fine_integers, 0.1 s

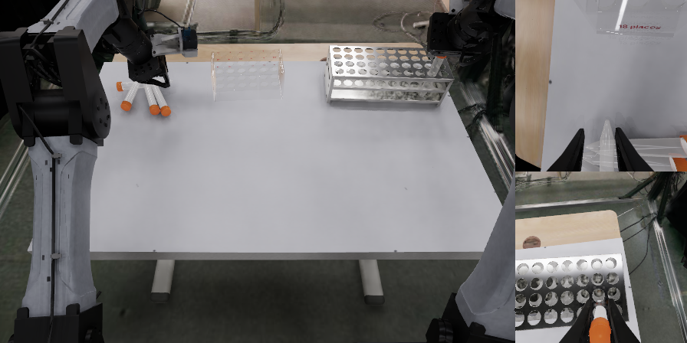R 546 -348 126, 60 -8 -79, -12 -99 1, 19. L 578 215 35, 30 -25 -92, -95 -19 -26, 35. Camera -60 9 559, 59 0 -81, 0 -100 0
54602,-34808,12602,29259,-1709,9882,1946,57773,21457,3465,-23337,20003,-6327,3492

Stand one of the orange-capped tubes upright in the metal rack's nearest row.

55114,-34775,12339,29241,-1756,10021,3358,57445,21989,3605,-23366,19850,-6215,3604
